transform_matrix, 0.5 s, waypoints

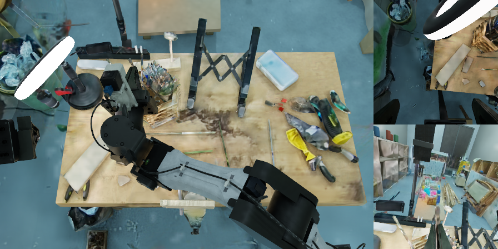R 424 106 232, 99 -11 2, -11 -97 20, 4. L 270 318 300, 46 1 -89, 2 -100 0, 92. Camera 65 22 816, 37 -3 -93, -8 -100 0
right matrix: 0.006 -0.111 0.994 0.424 0.200 -0.974 -0.110 0.106 0.980 0.199 0.017 0.232; gripper: 0.004
left matrix: 0.890 0.019 0.455 0.270 0.018 -1.000 0.006 0.318 0.455 0.003 -0.890 0.300; gripper: 0.092

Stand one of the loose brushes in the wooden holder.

right matrix: 0.047 -0.112 0.993 0.426 0.182 -0.976 -0.119 0.099 0.982 0.186 -0.026 0.200; gripper: 0.000
left matrix: 0.890 0.018 0.456 0.271 0.018 -1.000 0.006 0.318 0.456 0.003 -0.890 0.300
